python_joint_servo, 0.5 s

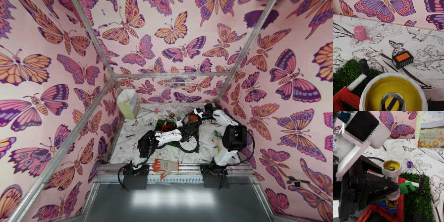R joints 3 103 81 -62 -75 -83, 333 -134 234, -1 97 -24, 100 1 1, 93. L joints -65 118 92 -43 -68 -67, 329 -24 176, 89 28 -36, 30 -96 0, 22. Camera -116 49 883, 64 1 -77, 0 -100 -2
right.servo_j([0.045, 1.792, 1.407, -1.077, -1.317, -1.453])
right.gripper.move(0.093)
left.servo_j([-1.134, 2.065, 1.608, -0.751, -1.183, -1.168])
left.gripper.move(0.022)

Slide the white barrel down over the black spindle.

left.servo_j([-1.136, 2.073, 1.545, -0.651, -1.191, -1.141])
left.gripper.move(0.000)
